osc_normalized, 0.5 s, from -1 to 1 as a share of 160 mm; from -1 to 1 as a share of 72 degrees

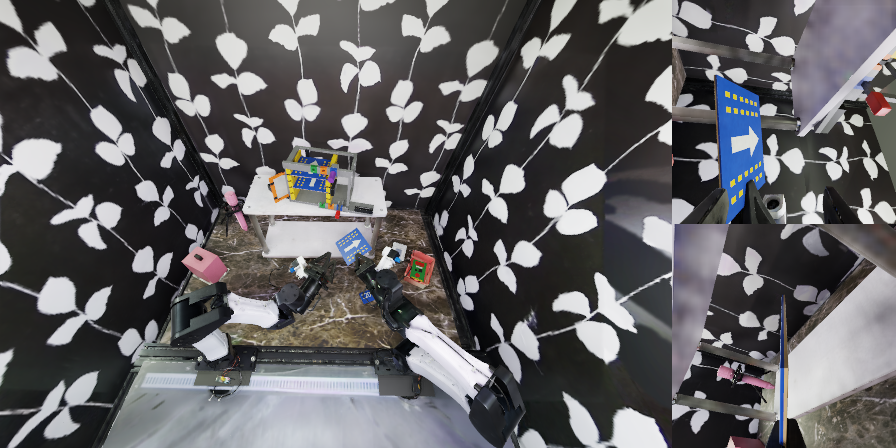R 285 -142 238, 91 39 -16, 4 -46 -89, 3. L 266 -43 243, 83 -53 18, -3 28 96, 56. Camera -125 -57 908, 64 0 -77, 2 -100 2

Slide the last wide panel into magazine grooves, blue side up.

[0.002, 0.012, 0.099, 0.060, 0.021, 0.062, 1.00, 0.001, 0.002, -0.003, 0.002, 0.000, -0.002, -0.22]
